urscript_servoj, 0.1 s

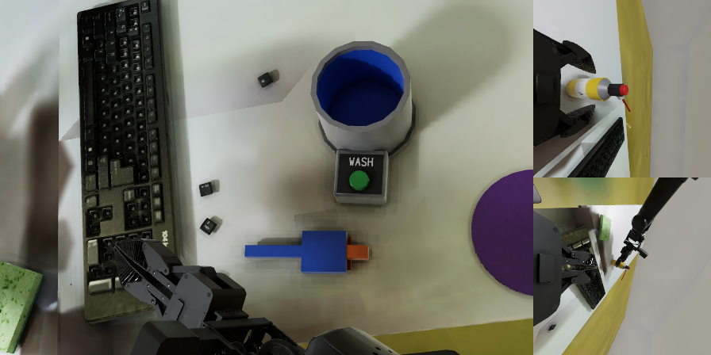R joints 15 -29 47 -114 14 4 -1, 296 89 146, 64 72 -26, 76 -56 31, 0. L joints -8 27 -4 -52 23 -12 -24, 548 393 38, 91 -22 -35, -23 -97 1, 76. Camera 117 -222 849, 31 18 -93, -9 -97 -22
servoj([0.2573, -0.5059, 0.8137, -1.9817, 0.2434, 0.0757, -0.0172]) # right
rq_move(255) # right
servoj([-0.1338, 0.4697, -0.0718, -0.9152, 0.4043, -0.2156, -0.4271]) # left
rq_move(45) # left

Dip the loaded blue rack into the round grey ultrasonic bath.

servoj([-0.1199, 0.4776, -0.0693, -0.9266, 0.4061, -0.2079, -0.4252]) # left
